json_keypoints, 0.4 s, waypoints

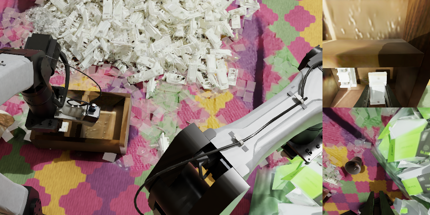R 245 -313 182, -2 1 -100, -57 -82 0, 9. L 228 172 40, 0 0 -100, -98 -20 0, 23. Camera -86 -175 870, 45 13 -88, 28 -96 0
{"right": {"points": [247.2, -314.5, 301.6, 253.7, -300.8, 181.7, 237.0, -324.5, 181.6]}, "left": {"points": [227.5, 171.0, 160.0, 206.5, 167.1, 39.9, 248.8, 176.0, 40.0]}}

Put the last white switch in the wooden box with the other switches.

{"right": {"points": [247.4, -314.5, 301.7, 253.7, -301.1, 181.8, 237.3, -324.3, 181.7]}, "left": {"points": [228.3, 170.1, 154.5, 200.6, 165.2, 34.9, 252.4, 176.1, 34.2]}}
